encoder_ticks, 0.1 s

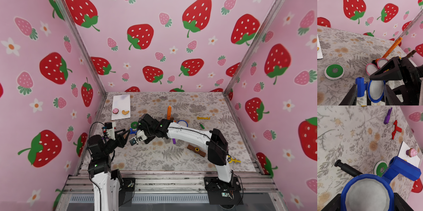R joints 63 117 102 -37 -1 -68, 250 174 153, 27 55 -79, 69 47 55, 69. L joints 20 27 25 -19 50 -10, 232 252 222, 82 -52 -23, -39 -81 44, 39. Camera -118 62 886, 63 0 -78, -1 -100 -1
2763,3381,3209,1622,2036,1279,69,2271,2353,2331,1833,2614,1929,39

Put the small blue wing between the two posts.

2769,3352,3227,1604,2049,1268,28,2272,2353,2330,1835,2611,1930,39
